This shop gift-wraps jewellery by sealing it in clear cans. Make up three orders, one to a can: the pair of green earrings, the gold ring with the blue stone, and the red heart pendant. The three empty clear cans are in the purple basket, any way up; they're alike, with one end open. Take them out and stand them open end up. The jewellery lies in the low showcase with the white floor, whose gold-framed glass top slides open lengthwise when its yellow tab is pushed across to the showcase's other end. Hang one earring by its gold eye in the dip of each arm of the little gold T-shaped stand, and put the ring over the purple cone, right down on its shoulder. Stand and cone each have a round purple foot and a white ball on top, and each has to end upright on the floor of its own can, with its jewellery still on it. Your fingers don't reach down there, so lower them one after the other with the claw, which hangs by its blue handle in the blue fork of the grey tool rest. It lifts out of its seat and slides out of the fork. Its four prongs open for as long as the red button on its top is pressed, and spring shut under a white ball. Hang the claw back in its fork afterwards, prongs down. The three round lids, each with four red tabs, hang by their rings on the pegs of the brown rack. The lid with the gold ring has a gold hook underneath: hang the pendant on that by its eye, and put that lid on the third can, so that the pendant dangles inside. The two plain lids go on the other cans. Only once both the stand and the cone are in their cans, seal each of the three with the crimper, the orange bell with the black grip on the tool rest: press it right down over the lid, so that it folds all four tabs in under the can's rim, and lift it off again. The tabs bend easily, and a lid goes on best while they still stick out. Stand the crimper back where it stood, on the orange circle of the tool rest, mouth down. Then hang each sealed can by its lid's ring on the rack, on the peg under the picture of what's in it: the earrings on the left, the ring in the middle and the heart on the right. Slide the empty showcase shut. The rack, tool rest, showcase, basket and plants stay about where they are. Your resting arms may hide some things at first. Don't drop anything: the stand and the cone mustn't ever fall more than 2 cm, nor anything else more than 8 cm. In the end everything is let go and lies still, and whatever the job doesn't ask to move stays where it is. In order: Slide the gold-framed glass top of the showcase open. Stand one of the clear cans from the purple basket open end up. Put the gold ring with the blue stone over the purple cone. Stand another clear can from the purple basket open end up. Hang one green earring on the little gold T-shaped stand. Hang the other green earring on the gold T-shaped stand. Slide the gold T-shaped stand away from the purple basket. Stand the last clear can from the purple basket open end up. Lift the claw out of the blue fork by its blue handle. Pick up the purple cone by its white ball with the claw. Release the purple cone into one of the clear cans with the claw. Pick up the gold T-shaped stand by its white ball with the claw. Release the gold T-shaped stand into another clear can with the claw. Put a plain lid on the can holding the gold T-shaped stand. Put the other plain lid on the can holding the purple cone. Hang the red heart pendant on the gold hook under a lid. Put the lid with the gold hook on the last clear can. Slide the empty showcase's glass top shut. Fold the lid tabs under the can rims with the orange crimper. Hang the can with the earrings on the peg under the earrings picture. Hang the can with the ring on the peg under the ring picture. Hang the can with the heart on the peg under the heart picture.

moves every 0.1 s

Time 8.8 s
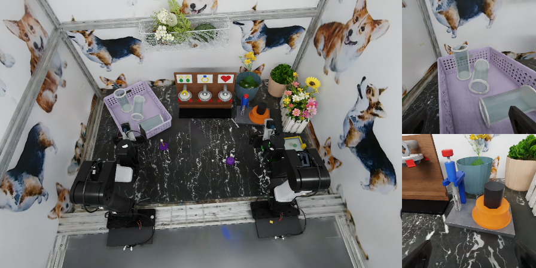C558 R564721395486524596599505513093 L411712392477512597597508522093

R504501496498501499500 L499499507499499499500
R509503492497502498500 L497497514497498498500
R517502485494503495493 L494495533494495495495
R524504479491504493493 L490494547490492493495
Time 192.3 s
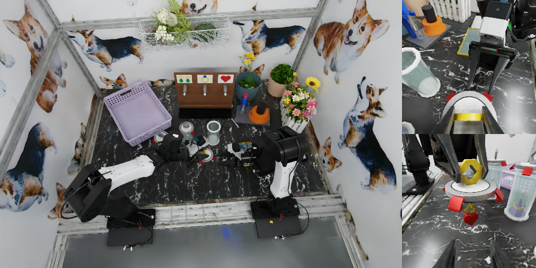C558 R513727356401512500500500600039 L500713359582550528534498406030

R502496500
R502496501
R502496501
R501497501
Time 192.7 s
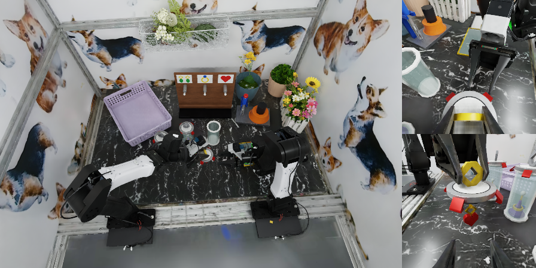C558 R513727356401512500500498600039 L500713359582550528534498406030

hold
hold
hold
hold
R502497507498504499500
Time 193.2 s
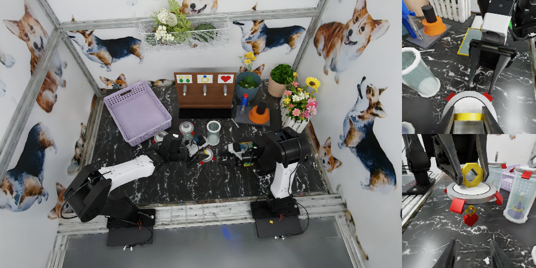C558 R513726356401512500500497600039 L500713359582550528534498406030

R504494512497507498500
R511487527493516495500
R516483540488524492500
R525483550483532489500 L501499501500499499490
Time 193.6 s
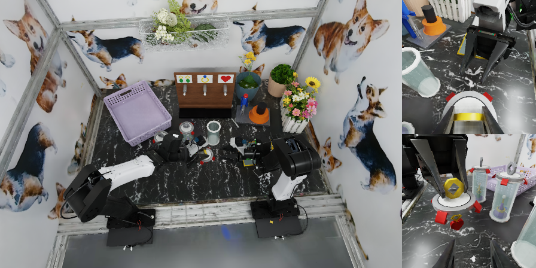C558 R516719363402515513513497599039 L500713359582550528534498406030

R531488554478536487500 L501499502500498500490
R539500550473539487500 L504497508498493501490
R544507545471540487500 L506494514496487503490
R551513537471541487500 L507491522493479506490
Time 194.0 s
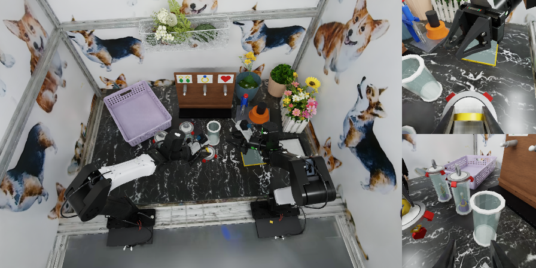C558 R526712378415529543547508588039 L503709361581549532538498407030

R556513532473541487500 L505492526491473508490
R561514525475541487500 L501492527490469510490
R564515518476541487500 L496493527490466510490
R567517508477541487500 L492492526491464510490
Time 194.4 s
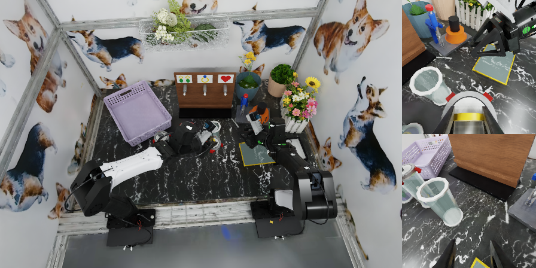C558 R543714386441550563578516561039 L509700368571553547558495419030

R569517501479541486500 L489492525492463510490
R571519491480541486500 L486492522494462509490
R572520484481541485500 L484491520497462508490
R572521476482541485500 L482494516499462506490
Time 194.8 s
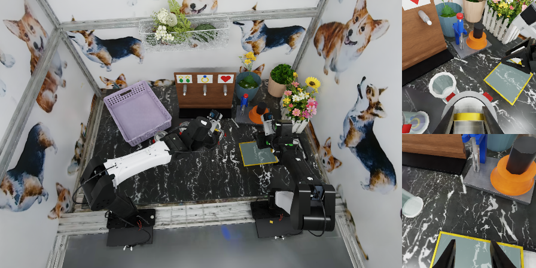C558 R562720384474569568596511525039 L511691372553556564579494440030

R570521470484540484500 L481495515502462505490
R558518472487533486500 L479499513504463504490
R545517474489526489500 L479502511506463503490
R529513482492517493500 L478505509507469503490
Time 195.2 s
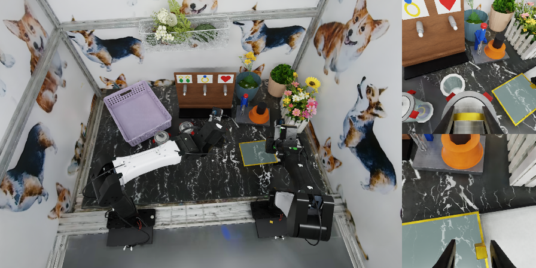C558 R577725377502578562600501496039 L511688374533554578593494464030

R518507490495511495500 L479506508507474503490
R511502496498507497500 L479505508505481504490
R508500499500505497500 L482503507504486504490
R507500500500505498500 L484503505503490504490
